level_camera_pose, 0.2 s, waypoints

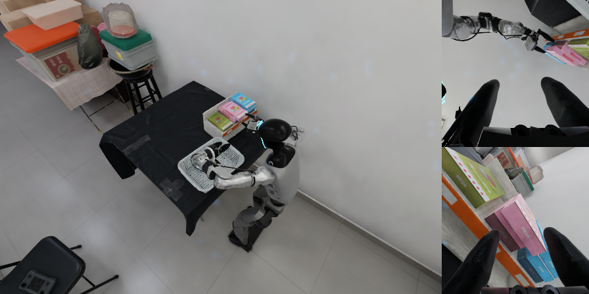R 160 1005 1041, -77 3 64, 32 -85 42, 55. L 17 879 714, 72 18 67, -66 49 57, 57. Camera 1172, 0 78 62, 100 0 0
R540751510423503564532415542055 L504720428572518567434549557057

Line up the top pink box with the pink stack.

R541750511428508569560457567057
